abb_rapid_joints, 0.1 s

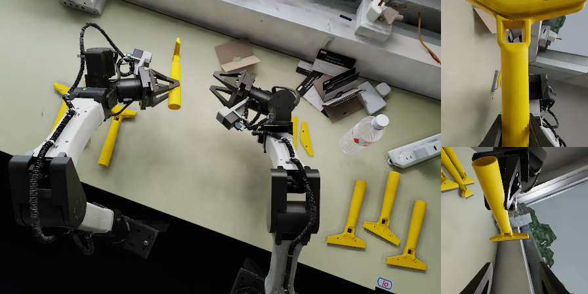R joints 22 137 86 63 -68 -59, 450 121 174, 0 100 7, 35 -7 93, 49. L joints 21 96 59 -15 65 -48, 398 218 170, 56 -76 -33, 30 -18 94, 26. Camera 138 -24 932, 21 9 -97, 39 -92 0
T_ROB_R: MoveAbsJ [22.4,137.1,86.1,62.5,-67.5,-58.8], vmax, fine, tool0;
T_ROB_R: g_MoveTo 49.3;
T_ROB_L: MoveAbsJ [20.8,95.8,58.9,-14.9,65.4,-48.4], vmax, fine, tool0;
T_ROB_L: g_MoveTo 25.8;

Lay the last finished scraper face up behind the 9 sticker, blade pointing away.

T_ROB_R: MoveAbsJ [18.0,119.2,60.1,58.6,-57.9,-50.3], vmax, fine, tool0;
T_ROB_R: g_MoveTo 50.1;
T_ROB_L: MoveAbsJ [32.0,89.9,60.1,-32.6,57.3,-21.5], vmax, fine, tool0;
T_ROB_L: g_MoveTo 0.0;
